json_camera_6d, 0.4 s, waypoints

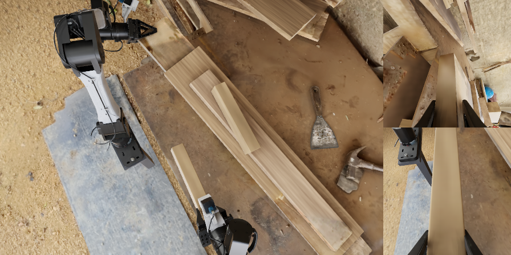R 39 238 844, -35 -46 82, 91 -38 18, 40. L -138 -338 1023, 95 -9 31, 32 8 -95, 34. Camera 1004, 0 -25 -97
{"right": {"position": [0.039, 0.238, 0.844], "rotation": [-0.229, -0.806, -0.545, 0.909, -0.377, 0.176], "gripper": 0.040}, "left": {"position": [-0.138, -0.338, 1.023], "rotation": [-0.061, -0.993, -0.105, 0.317, 0.080, -0.945], "gripper": 0.034}}

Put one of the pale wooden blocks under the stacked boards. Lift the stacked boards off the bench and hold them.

{"right": {"position": [0.000, 0.223, 0.868], "rotation": [-0.144, -0.812, -0.566, 0.961, -0.251, 0.116], "gripper": 0.000}, "left": {"position": [-0.165, -0.316, 0.998], "rotation": [-0.110, -0.983, -0.146, 0.333, 0.102, -0.937], "gripper": 0.000}}
